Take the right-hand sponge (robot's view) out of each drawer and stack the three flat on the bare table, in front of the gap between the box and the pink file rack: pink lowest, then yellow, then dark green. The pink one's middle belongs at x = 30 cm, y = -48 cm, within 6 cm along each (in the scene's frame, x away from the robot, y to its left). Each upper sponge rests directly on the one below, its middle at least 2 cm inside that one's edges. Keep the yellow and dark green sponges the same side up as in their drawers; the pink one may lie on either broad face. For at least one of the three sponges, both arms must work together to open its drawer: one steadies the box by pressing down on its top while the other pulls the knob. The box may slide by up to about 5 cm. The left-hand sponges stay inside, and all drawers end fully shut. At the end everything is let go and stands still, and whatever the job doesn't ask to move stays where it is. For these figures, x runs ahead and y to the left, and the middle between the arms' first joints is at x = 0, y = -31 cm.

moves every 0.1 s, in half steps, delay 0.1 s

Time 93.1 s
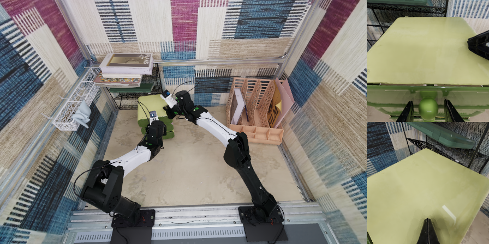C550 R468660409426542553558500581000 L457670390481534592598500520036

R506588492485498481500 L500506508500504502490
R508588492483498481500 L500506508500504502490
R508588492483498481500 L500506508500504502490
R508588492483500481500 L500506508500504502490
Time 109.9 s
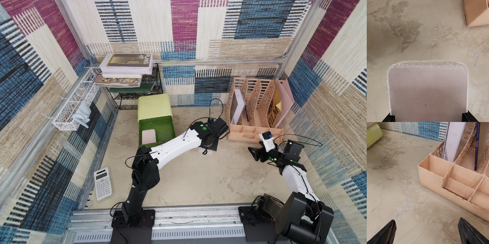C550 R594683360460548578589501545079 L529677358513589543597499474060

L557574487494518501500
L545562490497516503500
L546564488497516503500
L548564487497516503500
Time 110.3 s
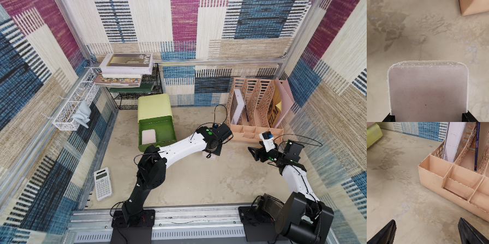C550 R594683360460548578589501545079 L535687357514591539595498468060

L556574485495518503500
L544562488497516503500
L545554490496516501500
L546536494500514498500
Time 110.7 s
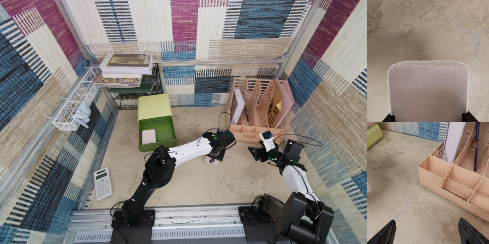C550 R594683360461548578589501545080 L540699354514593533593499462060

L546536494500514498500
L545538492500514500500
L538532494500512500500
L530516497502510498500
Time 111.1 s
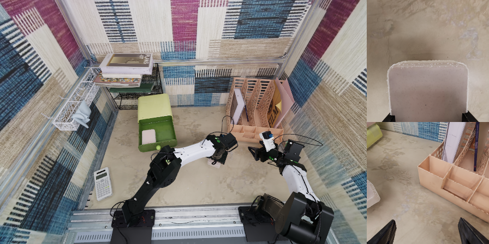C550 R594683360461548579589501545080 L545705353515594530591498458060

L526510498502508498500
L526508498502508498500
L526512498502508500500
L524518497502508500500
